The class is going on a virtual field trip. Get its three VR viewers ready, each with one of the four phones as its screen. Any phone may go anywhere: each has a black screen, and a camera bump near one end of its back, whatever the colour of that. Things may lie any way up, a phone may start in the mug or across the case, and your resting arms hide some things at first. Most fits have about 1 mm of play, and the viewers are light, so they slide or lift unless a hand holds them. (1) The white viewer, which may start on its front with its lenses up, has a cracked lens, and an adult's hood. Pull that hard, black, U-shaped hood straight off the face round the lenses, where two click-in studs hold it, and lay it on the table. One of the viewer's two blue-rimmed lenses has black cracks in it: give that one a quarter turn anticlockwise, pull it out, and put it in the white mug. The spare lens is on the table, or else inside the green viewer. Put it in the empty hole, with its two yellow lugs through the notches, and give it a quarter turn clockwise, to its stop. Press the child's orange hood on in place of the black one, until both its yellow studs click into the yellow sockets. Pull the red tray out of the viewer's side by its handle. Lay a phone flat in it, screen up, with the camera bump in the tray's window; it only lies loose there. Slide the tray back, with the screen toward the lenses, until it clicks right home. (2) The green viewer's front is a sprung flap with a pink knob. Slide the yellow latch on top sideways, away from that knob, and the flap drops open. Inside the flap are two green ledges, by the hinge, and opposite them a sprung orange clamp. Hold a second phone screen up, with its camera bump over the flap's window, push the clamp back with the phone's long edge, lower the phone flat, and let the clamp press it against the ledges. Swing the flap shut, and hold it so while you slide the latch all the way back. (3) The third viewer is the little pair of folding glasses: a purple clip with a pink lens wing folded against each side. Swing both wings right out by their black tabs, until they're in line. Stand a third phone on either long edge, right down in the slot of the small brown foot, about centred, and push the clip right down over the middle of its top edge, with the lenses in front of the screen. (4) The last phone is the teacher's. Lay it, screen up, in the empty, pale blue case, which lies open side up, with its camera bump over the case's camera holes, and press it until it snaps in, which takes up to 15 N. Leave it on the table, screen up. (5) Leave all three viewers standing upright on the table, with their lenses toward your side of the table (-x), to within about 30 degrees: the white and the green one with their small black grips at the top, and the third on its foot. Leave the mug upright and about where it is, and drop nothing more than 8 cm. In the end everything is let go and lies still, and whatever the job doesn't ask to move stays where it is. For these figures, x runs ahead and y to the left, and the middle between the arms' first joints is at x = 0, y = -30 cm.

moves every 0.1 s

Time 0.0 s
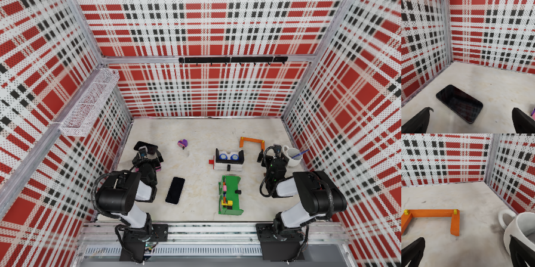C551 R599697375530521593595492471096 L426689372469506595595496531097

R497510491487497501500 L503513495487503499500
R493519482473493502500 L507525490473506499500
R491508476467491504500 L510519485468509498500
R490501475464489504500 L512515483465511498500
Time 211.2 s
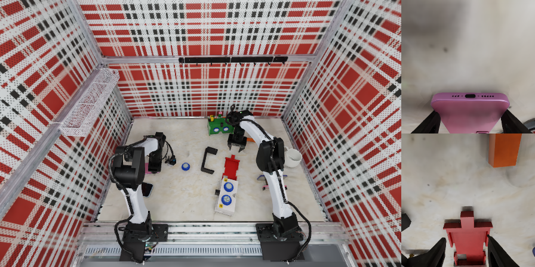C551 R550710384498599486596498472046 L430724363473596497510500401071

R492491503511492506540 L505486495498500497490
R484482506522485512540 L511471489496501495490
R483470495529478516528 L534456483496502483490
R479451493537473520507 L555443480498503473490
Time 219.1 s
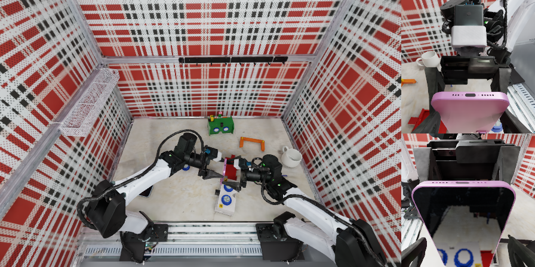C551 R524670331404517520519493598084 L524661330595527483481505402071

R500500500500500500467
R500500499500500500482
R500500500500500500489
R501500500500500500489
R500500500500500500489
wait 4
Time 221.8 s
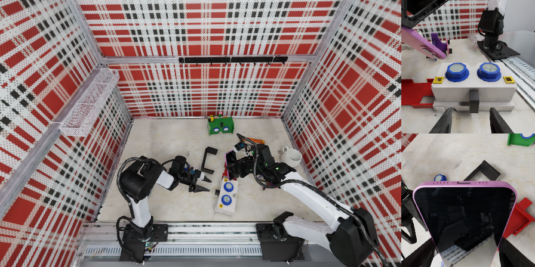C551 R538686348446571546580525555071 L512706327596515475474500403043

R517515526479531486490 L506536490498501496495
R518517525479531486490 L509516489498502498500
R519519524478531486490 L507501490
R520520523478531486490 L503499493
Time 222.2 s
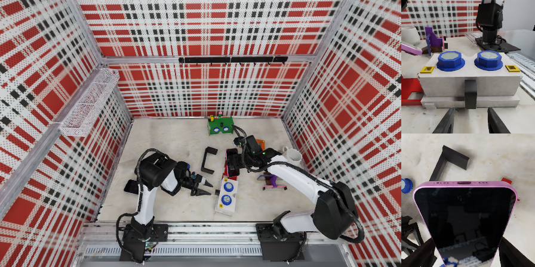C551 R542694356470588538595522523071 L514712326595512473472501404041

R519522522477531486490 L499503496497499501500
R519523520477531485490 L498505496496499502500
R518525520477530485490 L498506496496499502500
R519526521478529485490 L498507495495499503500
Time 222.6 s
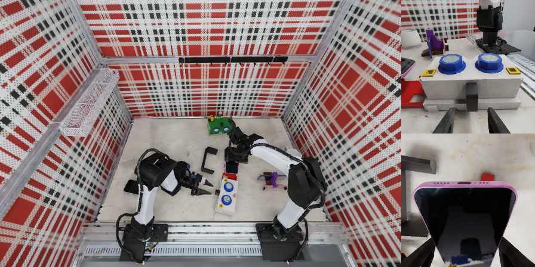C551 R543703365491597522599511492071 L515711326596511473473502404041

R517526519483523488490 L498507495496499503500
R515526515488517490490 L498507496496499503500
R513518504492510493490 L499506498497499502500
R510510500495504495490 L499505499
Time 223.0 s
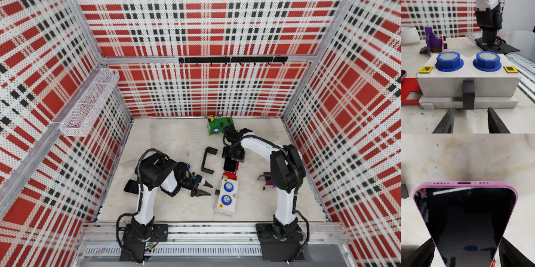C551 R544712370500599511597503476071 L514712325596512473473499404041

R509501498498502496490 L500504499
R509498499499501497490 L500501500
R509498499499501497490
R509498499498501496490
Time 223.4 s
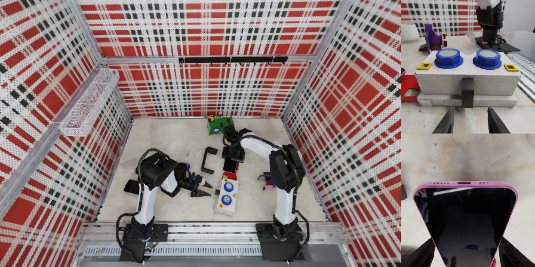C551 R544713370500599511597503476071 L514713324596513473474498404041

R509498498498501496490
R509498498498501496490
R509498499498501497490
R507498499
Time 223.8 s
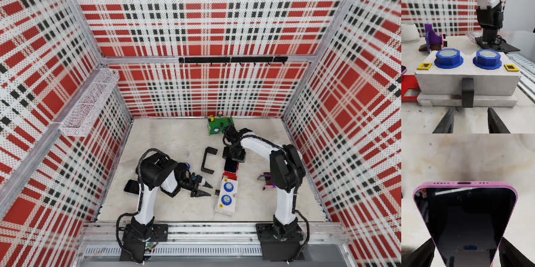C551 R545712370502599510597501475071 L514713324596513473474498404041

R504499500
hold
hold
hold
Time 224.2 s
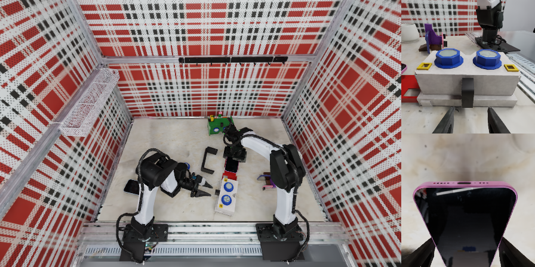C551 R546712370503600509597499474071 L514713324596513473474498404041

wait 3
L504499502501499500500
L509499503502498500500
L513500502
L516500501
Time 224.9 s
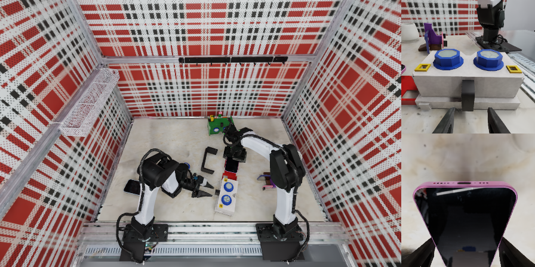C551 R546712370503600509597499474071 L516713324596513474474498403041

L517500501
L517499501502499499500
L514498500
L510498500502500499500
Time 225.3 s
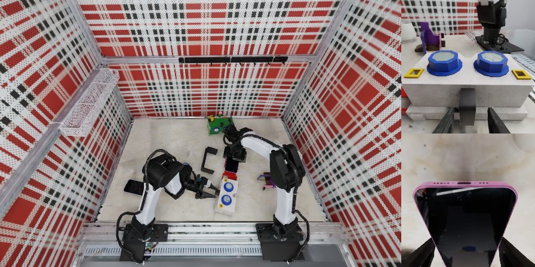C551 R546712370503600509597499474071 L520714323595514473473498404041

L506497501
L504497502
L503497503
L503497502
L503497502
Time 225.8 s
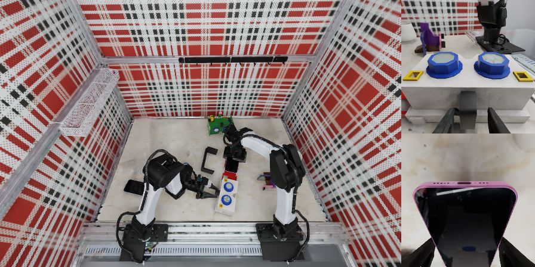C551 R546712370503600509597499474071 L521714323595514474473499404041

L503498502
L502498501
hold
hold
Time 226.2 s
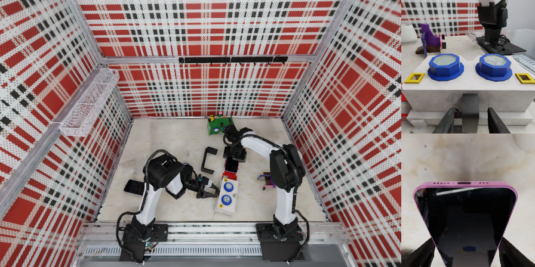C551 R546712370503600509597499474071 L522714323596513474474500404041

hold
L500500500500500500466
L500500500500500500466
L500500500500500500485
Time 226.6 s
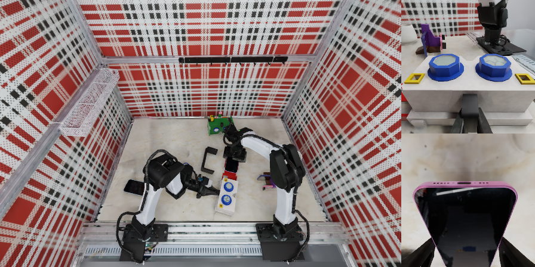C551 R546712370503600509597499474071 L522714323596513474474500404016

L500500500500500500492
L500500500500500500492
L500500500500500500492
R501489501502500500490
R502478501503500501490
R502487502503500501490
R501498502
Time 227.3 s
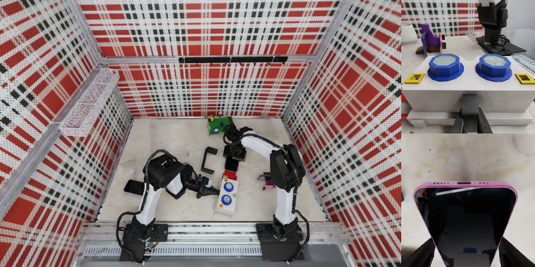C551 R546711371503599510597500474071 L522714323596513474474500404016

R502501499
R504503497501500500490
R505503495
R505501495
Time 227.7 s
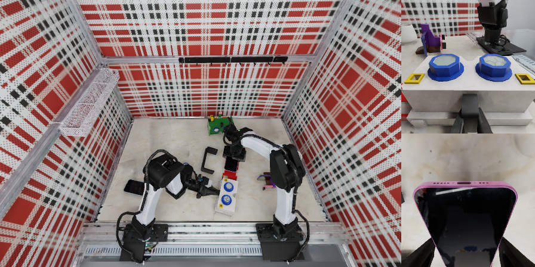C551 R546712371502599511597501474071 L522714323596513474474500404016

R504499496
R504499495
R504499495
R504498496
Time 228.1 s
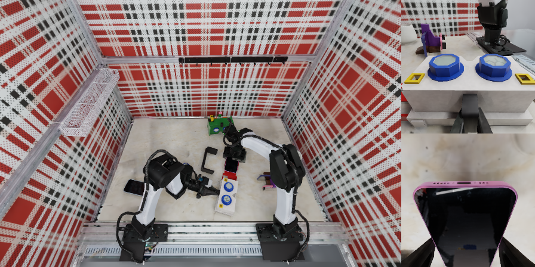C551 R546713370503599510597500474071 L522714323596513474474500404016

R503496499
R502494500
R501494501
R501495501
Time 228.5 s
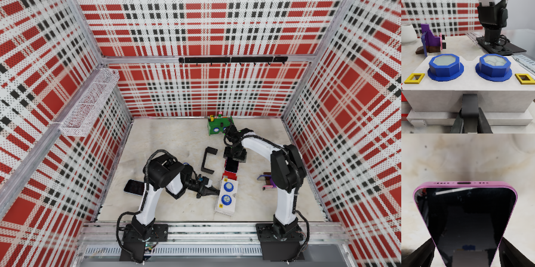C551 R546712370502599511597500474071 L522714323596513474474500404016

R501498501
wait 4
R500505503
R500511506501499500490
R500514506
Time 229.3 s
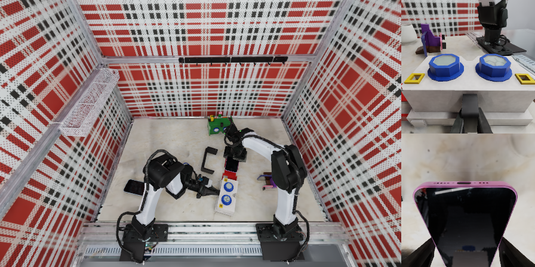C551 R547712371502599512597501475071 L522714323596513474474499404016

R502517505499500499490
R501515502
R501514501
R500514500
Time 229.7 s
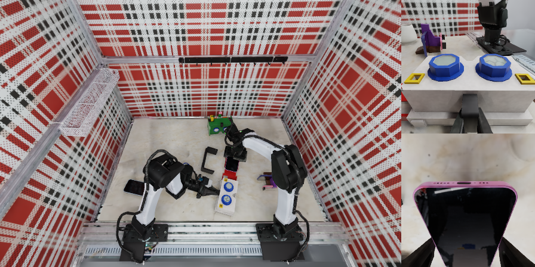C551 R547712372501599513597502475071 L522714323596513474474499404016

R500514500
R500514500
R500514499
R500512500
R500506500
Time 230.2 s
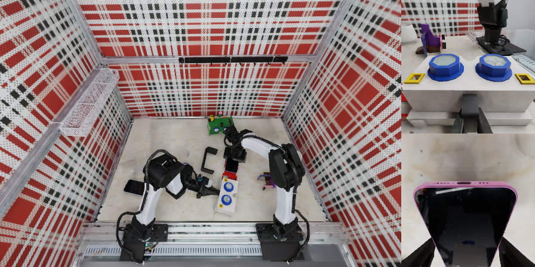C551 R547716372503599511597500475071 L522714323596513474474499404016

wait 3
R496499496499500502490
R493499491498500503490
R493500487497501503490
R493501484496501503490
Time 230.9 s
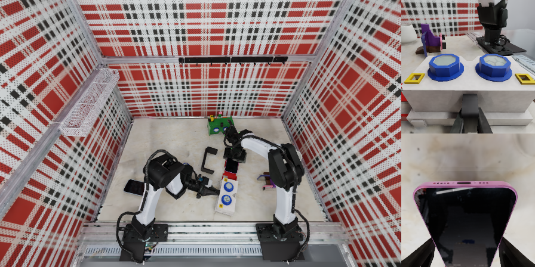C551 R547717371503599510597500474071 L522714323596513474474499404016

R493502480495501503490
R492502477494500503490
R491504471492500503490
R490507466490499503490
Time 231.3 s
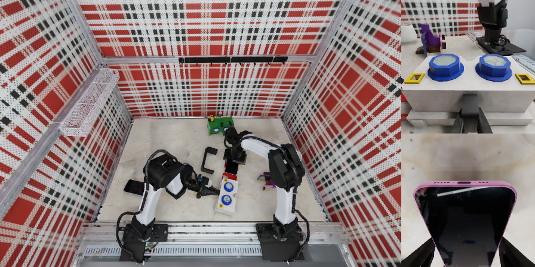C551 R547717369502600508596500473071 L522714323596513474474499404016

R490508464488499504490
R490508464487499504490
R491506466488500504490
R492504467489499503490
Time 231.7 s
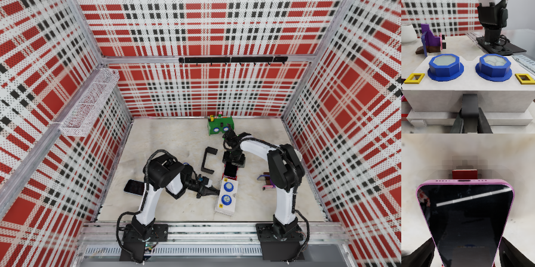C551 R545719364499600502596501473071 L522714323596513474474499404016

R493504470491499502490
R495502475493499502490
R496501480494500501490
R497500482495500501490
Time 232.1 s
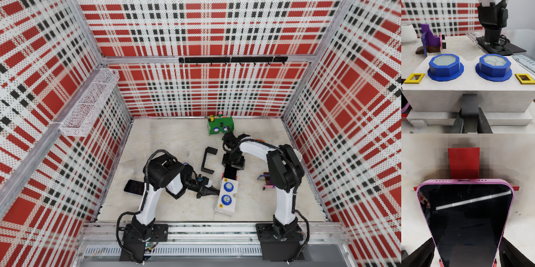C551 R544720361498600499597501474071 L522714323596513474474499404016

R497500484495500501490
R497500484495500501490
R497500484495500501490
R497499485496500501490
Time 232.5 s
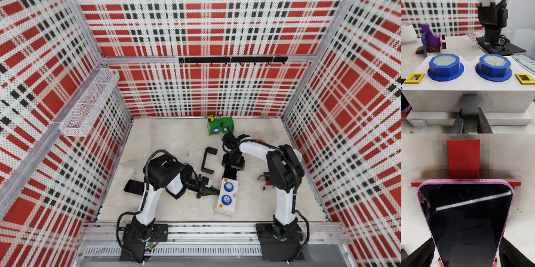C551 R543721360498600497597501474071 L522714323596513474474499404016

R499499488496500501490
R499498494
R501497499
R501497499
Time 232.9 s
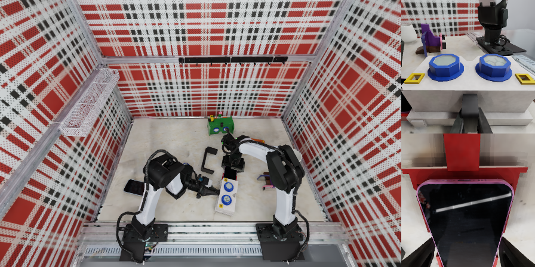C551 R543721357498600495597501474071 L522714323596513474474499404016

R501497499
R501498500
R501498501
R501498502
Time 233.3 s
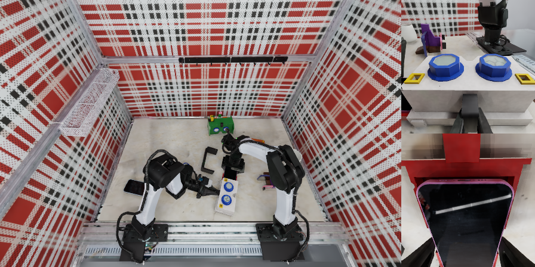C551 R543721356497600493597501474071 L522714323596513474474499404016

R500498504
R500498504
R499498504
R500499504
R499498504
R500499503
R499499503
R499498503
R500499503
R500499504
R500499503
R499499503
R499499502
